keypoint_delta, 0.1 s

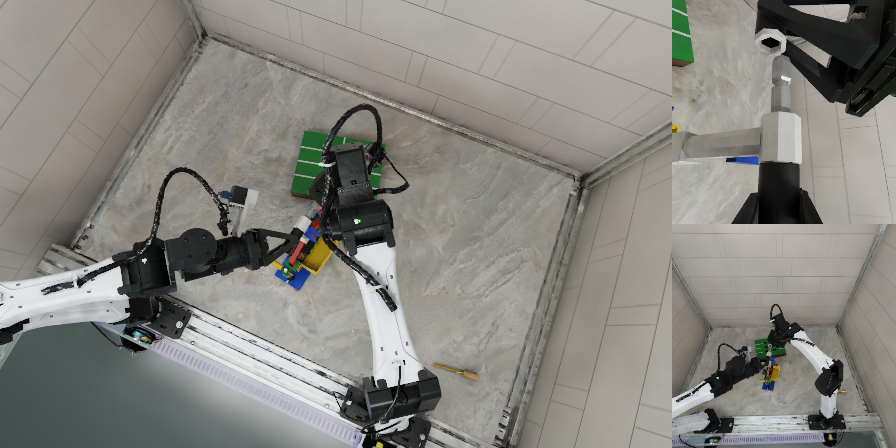R -17 746 275, -28 81 51, -69 -54 48, 21. L -87 739 167, 88 35 32, 43 -87 -25, 21. Camera 1012, 0 97 26, 100 0 0

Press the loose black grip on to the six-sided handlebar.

R500496489485488511514510491 L500500500491518505509481495
